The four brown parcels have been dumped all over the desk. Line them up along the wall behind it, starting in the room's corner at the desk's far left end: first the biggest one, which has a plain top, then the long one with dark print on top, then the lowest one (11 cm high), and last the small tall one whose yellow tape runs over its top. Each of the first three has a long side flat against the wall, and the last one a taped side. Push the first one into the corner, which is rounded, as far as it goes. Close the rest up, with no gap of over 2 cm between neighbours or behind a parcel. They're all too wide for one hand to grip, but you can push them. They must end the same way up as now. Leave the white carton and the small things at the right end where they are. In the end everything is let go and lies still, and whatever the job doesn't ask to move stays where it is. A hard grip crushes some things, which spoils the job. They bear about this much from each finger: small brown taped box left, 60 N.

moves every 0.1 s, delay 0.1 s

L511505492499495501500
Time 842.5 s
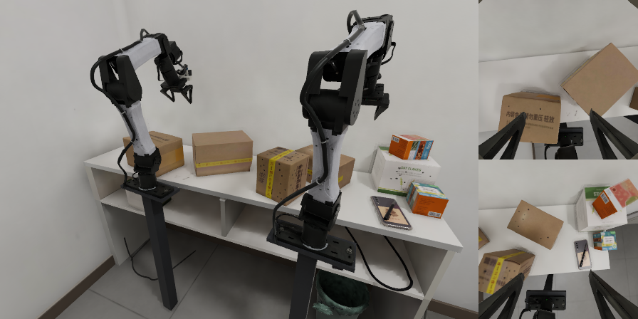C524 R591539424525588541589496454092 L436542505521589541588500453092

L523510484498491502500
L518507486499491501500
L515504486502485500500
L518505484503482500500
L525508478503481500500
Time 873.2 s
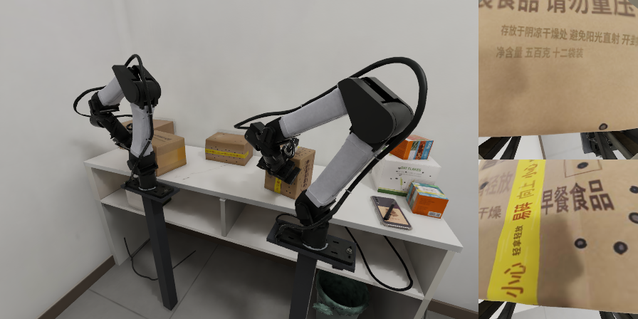C524 R537592429534574558575516436092 L388595482530587539581498442091

R516505525493479495500 L529506522502492492500
R516504526494480496500 L530506522502492491500
R514505528494480497500 L532506524501490489500
R512507532494480498500 L532507526501490490500
R510506531495482499500 L531508523500490490500
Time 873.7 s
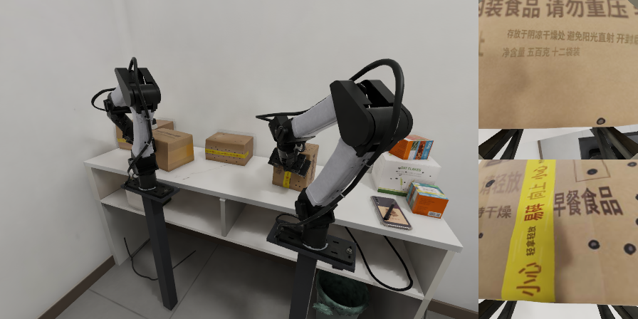C524 R547593439528574560585510448092 L396594494529584547583502445091

R507500537497484500500 L530509522498489490500
R506492545500485501500 L529510523497489490500
R506490545502488501500 L525511521497489492500
R506490546502490502500 L522513520495489493500
R507491548502492502500 L521516522494489494500
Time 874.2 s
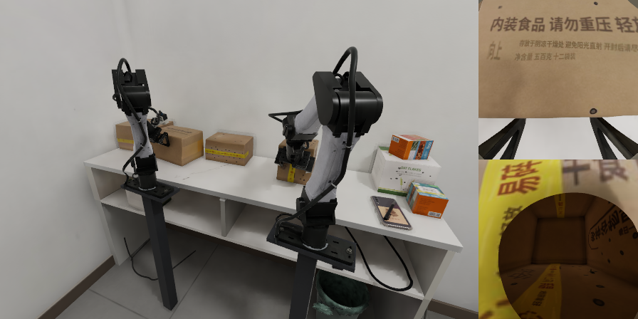C524 R553596451523578558590506457092 L407592507530578555586503450091

R507490547503493502500 L518518520494489495500
R508490547504494502500 L516517522494489496500
R509490549504496502500 L515515525494489497500
R507491540504496502500 L509514518494491498500
R506491535504497502500 L505509519496491499500
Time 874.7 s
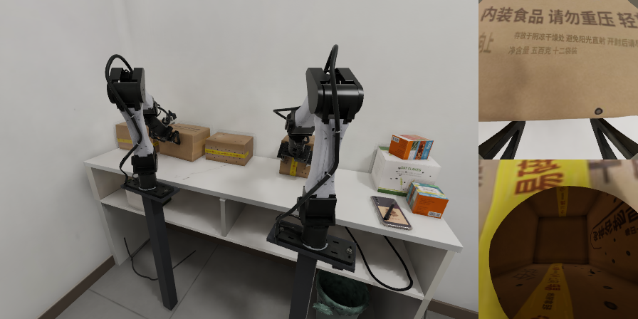C524 R558596466521579558591505460092 L416595518529578556590498456091

R506491533503498502500 L504505521498492500500
R507491534503499502500 L504505522499493501500
R507493530503499502500 L503504521500494501500
R505494521503499501500 L501503518500496501500
R503495515503498502500 L499502515501497501500
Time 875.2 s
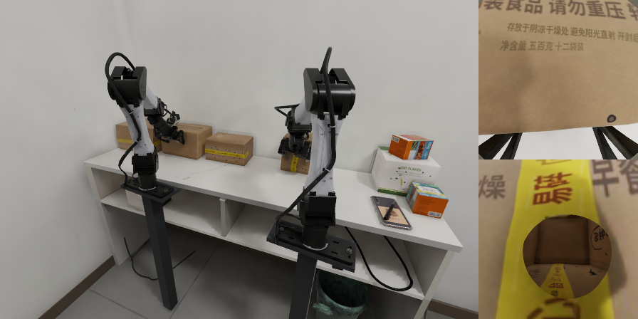C524 R560595475521578558591505459092 L419597522527579555592495462091

R497493501503498502500 L493499500502498502500
R492491489503498502500 L488497487502498502500
R487482478502496502500 L491493474500498503500
R485471474502494502500 L496491462498497503500
R486473485503494502500 L499500470497498502500
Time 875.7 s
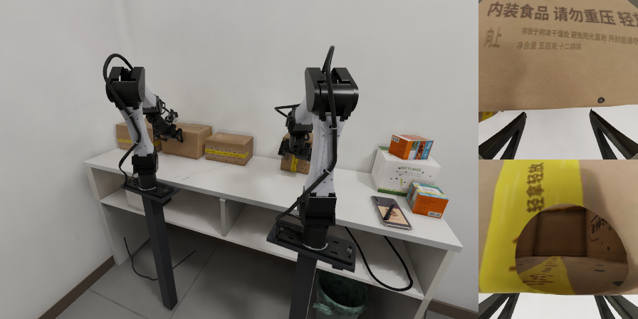C524 R558593467521580557592505460092 L418591517526579556593496464091

R489475494502492502500 L509505475494495502500
R491479496499489502500 L520508475489492503500
R490472498499486502500 L528504471487489503500
R492467508504487502500 L514502482492487503500
R493462510506487503500 L512494492495483503500
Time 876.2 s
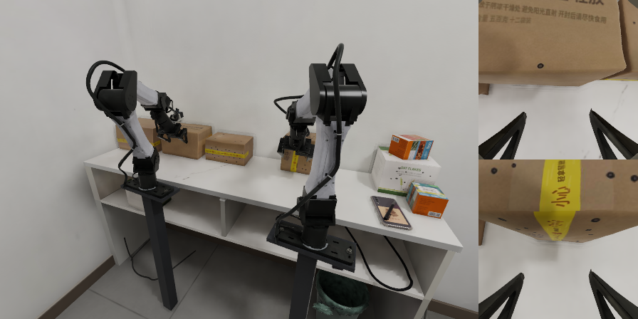C524 R556588462517583553594502467092 L428591506525584548593493464091

R496464506504486503500 L518489495496481503500
R498462504503485503500 L526485495496480503500
R498465508505487502500 L515489499497481502500
R498466508506486502500 L514491503498480502500
R500467506504485502500 L519492503498479503500
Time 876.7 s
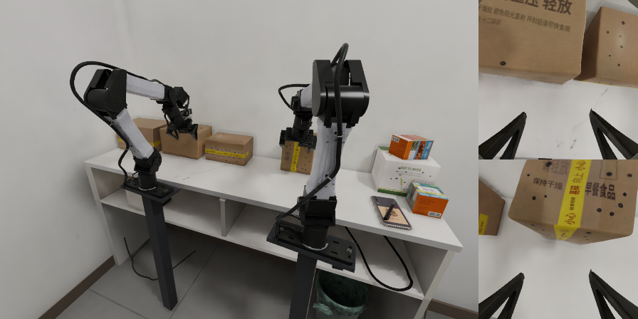C524 R555581461509585552598503479092 L439585502518587546597493476091

R502464504504484503500 L528489504498479502500
R500467508506486503500 L517492506500481502500
R501469508506485503500 L517493507502481502500
R503470507505484502500 L522494506502481503500
R507469508506483502500 L532492507502481503500
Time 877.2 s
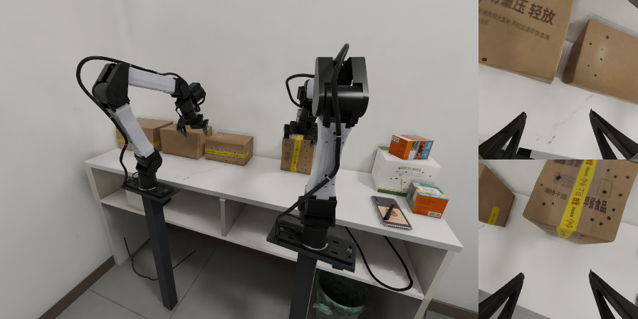C524 R557574459501586551600504492092 L452580500511589545599493491091

R503475509506486502500 L521496508502483502500
R505481511505485503500 L521497507504482502500
R508485512503484503500 L524498505504482503500
R513485514504483503500 L534497505505482503500
R507486513505485502500 L523500507505484503500
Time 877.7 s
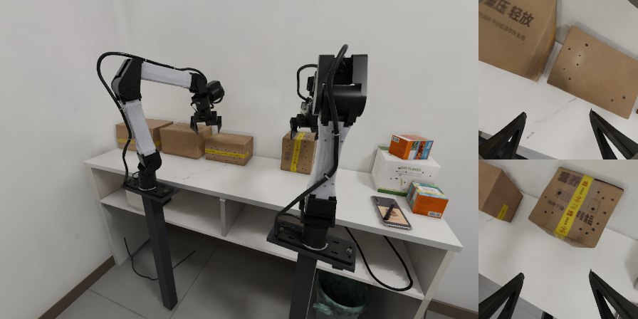C524 R562568459494586551600504505092 L466577500503589545600494505091

R507488515506485502500 L523501506506483502500
R509489517506484503500 L526501504507483503500
R515491519506483503500 L536502503508482503500
R510492516506486503500 L525504505507485503500
R508493516507485503500 L525504505509484503500
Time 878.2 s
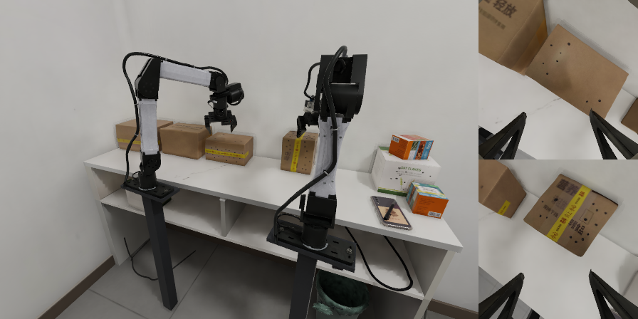C524 R568567462487586550598504518092 L481576498495588547598495520091

R508493517507485503500 L527502503510484503500
R512495519507484503500 L537504501512483503500
R508495516506487503500 L527506502510486503500
R506495515507488503500 L524507504511486501500
R505494514507489503500 L521505504511488501500
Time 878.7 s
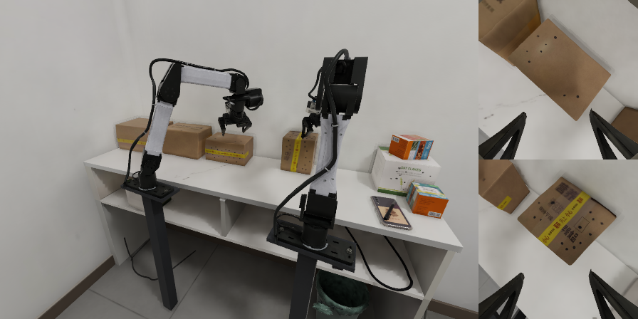C524 R573568465480585549595504531092 L494576496486585551594495534091

R507495514507490503500 L522505503511489501500
R506496513506490503500 L519507502510491502500
R505495512506491503500 L515507504509492502500
R503494511506492503500 L512507505508493502500
R503494511506494504500 L509508505508494502500
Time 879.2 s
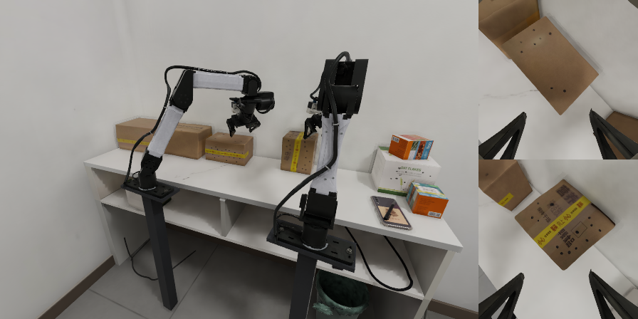C524 R575569468476584548591503540092 L503576495482582555589490544091

R503494510506494504500 L508509504507495502500
R503495510505495504500 L508509503507496503500
R503495510505495504500 L508509503506497504500
R503495510505495504500 L508509504506497504500
R503495509505495504500 L505509505506498504500
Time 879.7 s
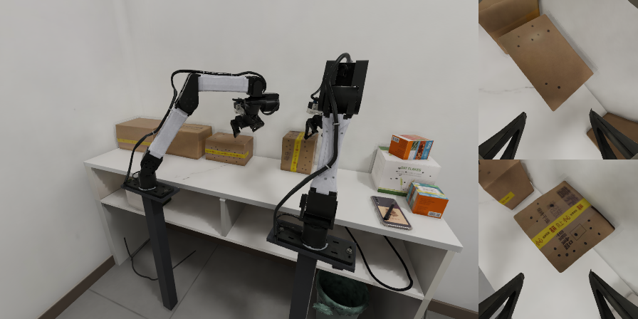C524 R576570469474584548590503543092 L506576494481581556587487548091

R502494508505496504500 L503509505506498504500
R501493508505497504500 L501508505505499504500
R501493508505497504500 L500509505505500505500
R501493508505498504500 L500509505504500505500
R501493508505498504500 L499509505504500505500
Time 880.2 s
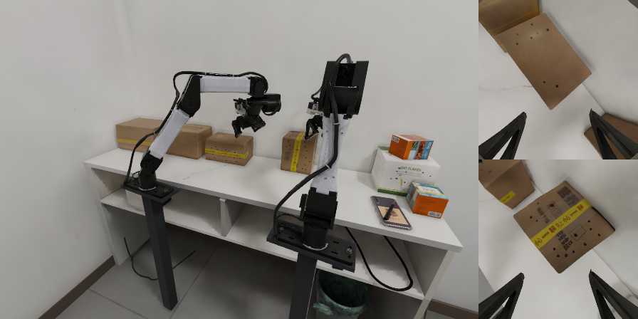C524 R576570469473584548589503545092 L507576494481580557586486549091

R501494507505498504500 L500509505504500505500
R501494507504498504500 L500509505504500505500
R501494507504498504500 L500509505504500505500
R501494507505498504500 L500509505504500505500
R501494508505498504500 L500509505504500505500
R501494507505498504500 L500508504504500504500
R501494507504498504500 L499504503503500503500
R501494507504498504500 L499501501
R501493508505498504500 L499502501
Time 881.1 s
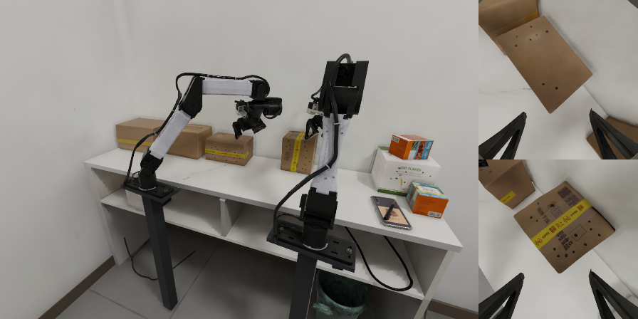C524 R576570469473584548589503545092 L507578495479578559587487548091

R501493508505498504500 L499502501
R501494507505498504500 L499502500
R501494507505498504500 L499502500
R501494507505498504500 L499503500
R502494507505498504500 L499502500
R501494507504498504500 L499502500
R501494507504498503500 L499503500
R500495507504498503500 L499503500
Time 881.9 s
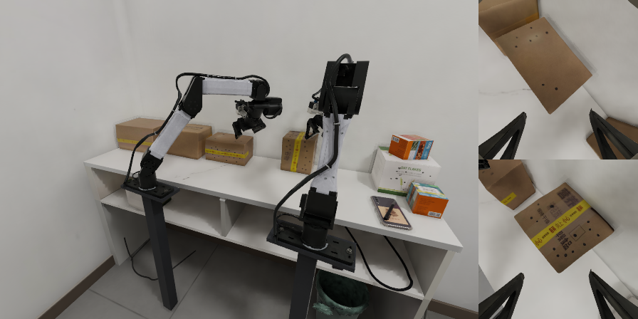C524 R576570469472583548589504545092 L507578495479577560587487548091

R500495506503498503500 L499502500
R500495506503498502500 L499503500
R501495506503498502500 L499503500
R500496505503498503500 L499503500
R500496505503499503500 L499503500
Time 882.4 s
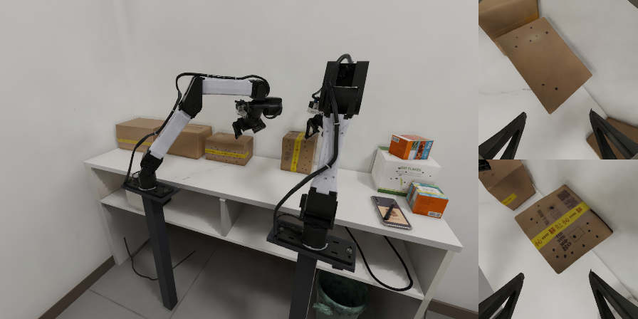C524 R576569469472583549589503546092 L507578495479577560587487548091

R500496505503499503500 L499503500
R500497505503499503500 L499502500
R500497505503499503500 L499505500497501501500
R500497505503499503500 L499508499493502501500
R500497505503499503500 L498523499493502502500
R500497505503499503500 L498537499493502504500
R501497505502499502500 L494539500493501506500
R501498504 L492540502494500506500
R501497503 L491545505495500506500
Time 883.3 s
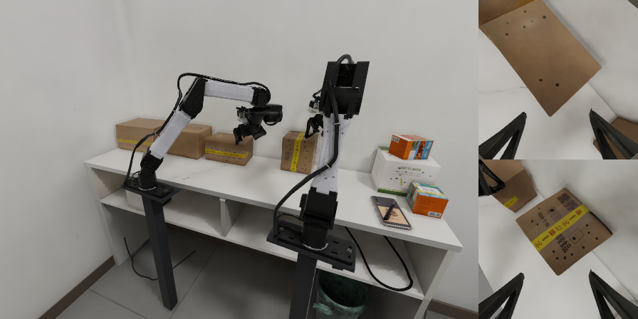C524 R576569470470581550589505546092 L508587494478579557588490547091

R500497501 L490538504495500506500
R500497501 L486532509494500507500
R501498501 L485526515495500506500
R501498501 L483520519496500505500
R501498501 L480515518496500505500
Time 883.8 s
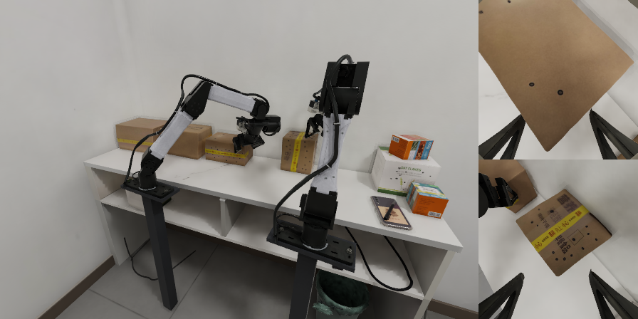C524 R576569470469581550589505546092 L506598498474579555588495548091

R502499501505501500500 L477510517496501505500
R503501500508502501500 L474505517497501504500
R501512495510503503500 L468501520498501504500
R499516492512504503500 L463493523499500503500
R495521493509503503500 L465488522499500503500
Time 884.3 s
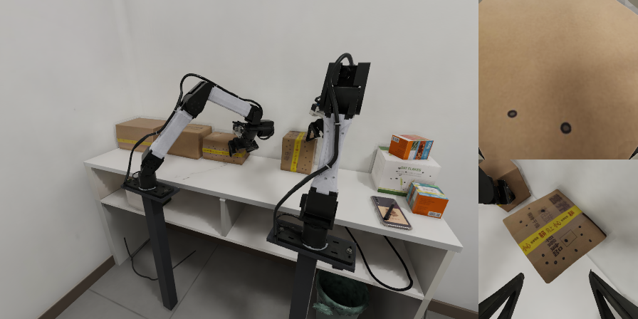C524 R579574473471576559589499545092 L499605505471579553588500548091

R492528494503502504500 L469487519
R492523495500501503500 L477487514
R489517503499501503500 L478487512
R486515512 L478487512501500501500
R482514514498501502500 L481487511
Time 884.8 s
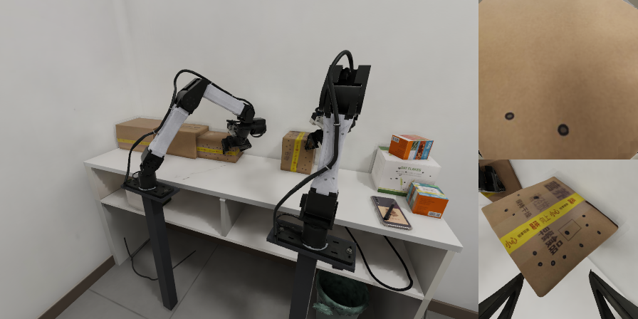C524 R579582474472570565590496543092 L491605509469580552588504547091

R476514512496501503500 L485487509
R473510510496501502500 L494485496
R471508511496501501500 L501483483
R464508513497501500500 L506476473502501499500
R459508515 L512470469502503497500
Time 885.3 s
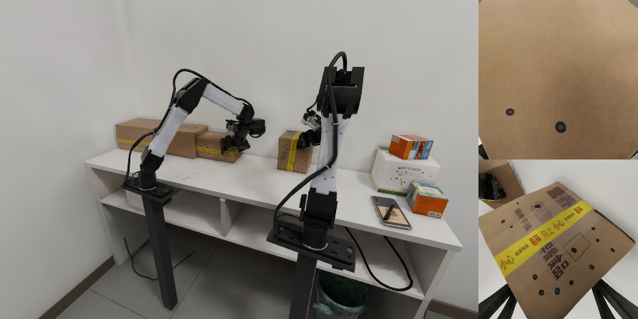C524 R570583479470570565590498544092 L490604506466579551588508546091

R469507511497501500500 L513471481503502494500
R469507511497501501500 L508462488500508492500
R468507513497502500500 L501455491497513492500
R472506511497502500500 L497459493496513494500
R467505513 L491464491494517496500
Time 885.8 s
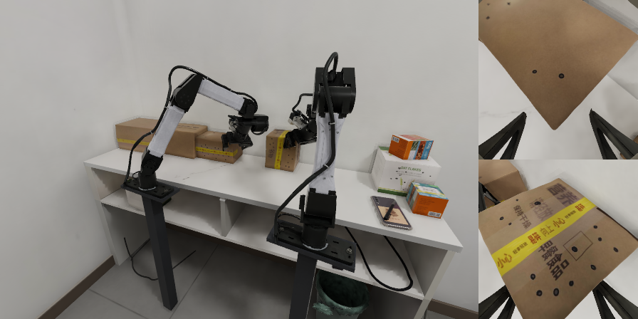C524 R557584485468570563589499546092 L493595499472580553592507538091

R466502516 L486471490492521499500
R473500514 L487478491493518500500
R469499514 L486473492494520499500
R468499517500503499500 L481473494493522499500
R473499515 L482478495494519500500
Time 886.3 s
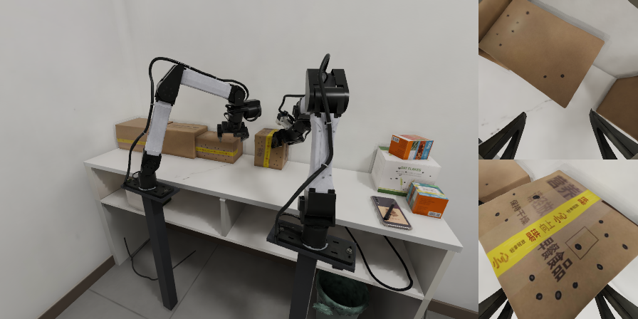C524 R544586489467571562589500547092 L489585495485583553598507516091

R469499515 L479475496495521499500
R467498517500503499500 L476477494495523499500
R473498515500503498500 L478481494495519500500
R470498515 L475478493496522499500
R470498516501503499500 L470480491495525499500
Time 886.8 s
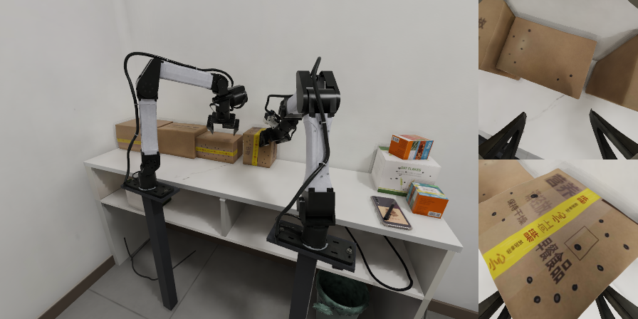C524 R532586494467572561588500547092 L481576495498586551600507493091

R477498513501503499500 L475485492496521499500
R479498511 L475484490497522497500
R481497511501503499500 L471488486497525498500
R484497510501503499500 L474491487497521499500
R484497509 L475488484498524497500
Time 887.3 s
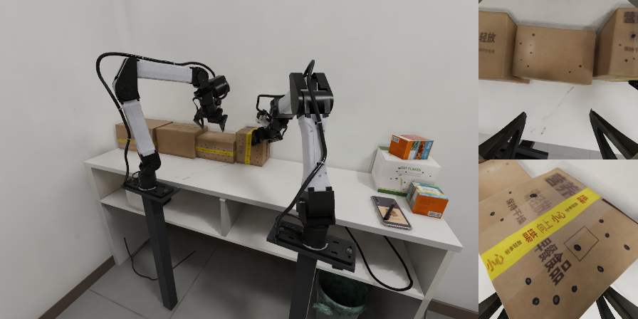C524 R523586498468572562589500547092 L469570493510588547595505470091

R486497509 L471492479498526498500
R487497508 L475496481498522498500
R489497506 L478494478499523497500
R490497505 L477497476499525497500
R497496492 L478499476500523497500
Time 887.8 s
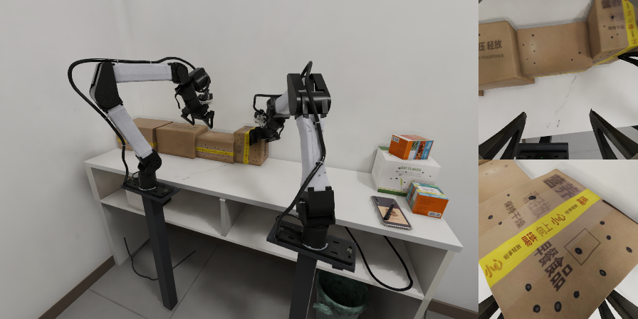C524 R521586500469572562589500545092 L458566488522587543586503449091

R503494480 L485497478502522496500
R510490468500501499500 L494500483500516497500
R516482460 L499503487499511498500
R512476469501501499500 L501504491498507498500
R516471471500505499500 L500503492498505498500
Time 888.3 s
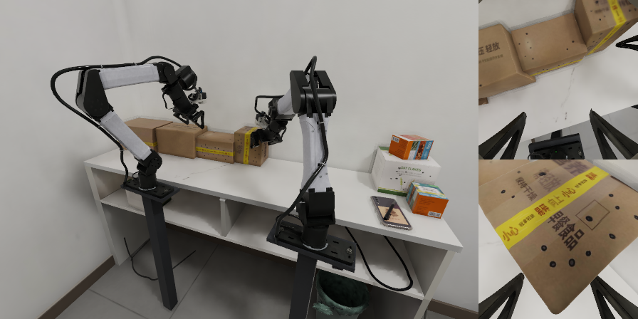C524 R523586491469573561590500545092 L453565484530586541576504435091

R517472469496509498500 L500502493499504498500
R520471465494512497500 L500502494499503498500
R518474476498511497500 L500502494499503498500
R519473477498513497500 L500502494499502498500
R520475470496514496500 L500502494499502498500
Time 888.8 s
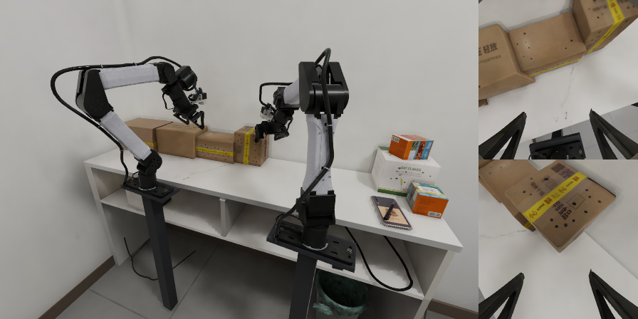C524 R527577480474577558592503539092 L453565484531586540575504434091

R521471466495516495500 L499502494499502498500
R518471476499514496500 L499502494498502498500
R517471479500513496500 L499502494498502498500
R515473480500513496500 L500502494499502498500
R514471480500512495500 L500501495499502497500
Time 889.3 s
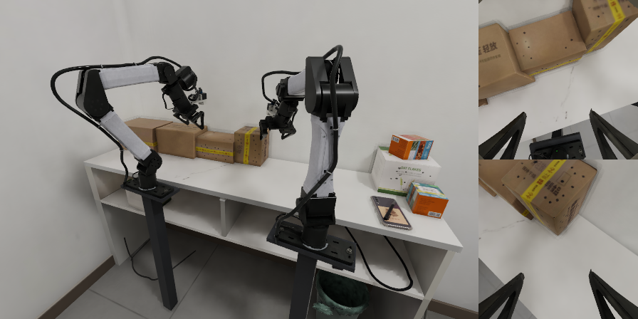C524 R532571468483584551597504526092 L453565484531587540575504434091

R513470485502511496500 L500502495499502497500
R512472488503510496500 L500502494499502497500
R510477489503509496500 L500502494499502497500
R509479491503508496500 L500501494499502497500
R508479492503507497500 L500501495499502497500
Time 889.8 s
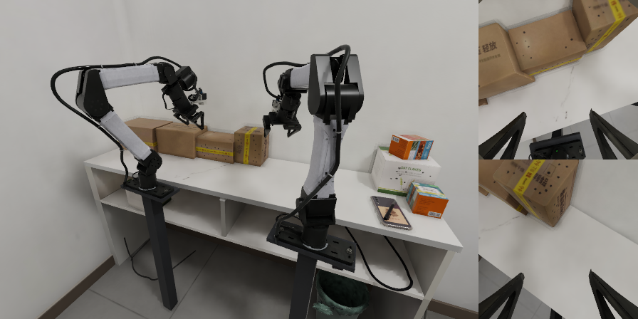C524 R536566462490587549599502516092 L453565484530587540575504434091

R506479492503506497500 L500501495499502497500
R506479491504505497500 L500501495499502497500
R505479491504505496500 L500501495499502497500
R505481492504504496500 L500501495499502497500
R504483495504504497500 L501500495499502498500
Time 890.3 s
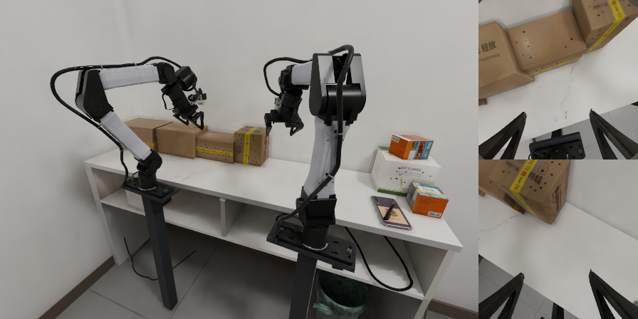C524 R537564460493587548599501511092 L452565483531587539575503434091

R503485497504503497500 L501500497
R503486497504503497500
R502486497504502497500
R502486497504502497500
R502486497504502497500
